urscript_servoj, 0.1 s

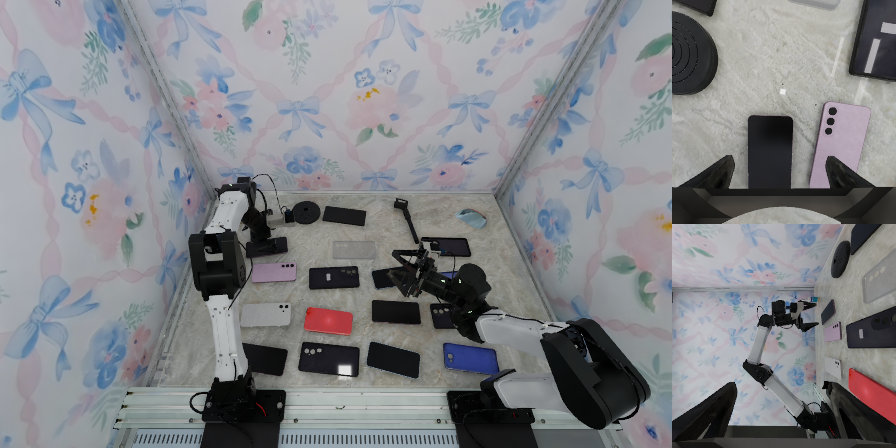R joints 23 78 21 57 -37 91, 291 -72 212, 50 87 1, 0 1 -100, 91. L joints 5 133 117 -70 19 83, 472 288 75, 9 -33 -94, -98 -20 -2, 91. Camera -117 75 885, 63 0 -78, 0 -100 0
servoj([0.3940, 1.3625, 0.3750, 0.9989, -0.6502, 1.5813]) # right
rq_move(2) # right
servoj([0.0851, 2.3166, 2.0487, -1.2261, 0.3386, 1.4459]) # left
rq_move(3) # left

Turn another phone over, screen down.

servoj([0.3940, 1.3616, 0.3750, 0.9989, -0.6502, 1.5813]) # right
rq_move(1) # right
servoj([0.1590, 2.4559, 2.3222, -1.4182, 0.2484, 1.5345]) # left
rq_move(1) # left
